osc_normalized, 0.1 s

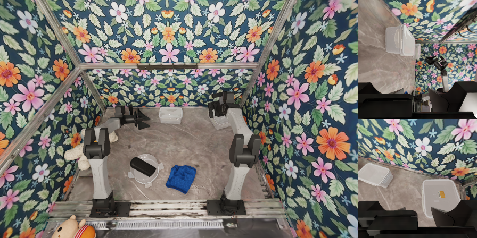R 525 -308 169, 69 20 -69, 29 -96 1, 74. L 477 142 144, 22 -96 -18, 5 -18 98, 69. Camera -115 -54 906, 63 -1 -77, -1 -100 0

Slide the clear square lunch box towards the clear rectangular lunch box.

[0.107, -0.139, -0.054, 0.002, -0.006, -0.067, -1.00, 0.000, 0.000, 0.000, 0.000, 0.000, 0.000, -0.87]
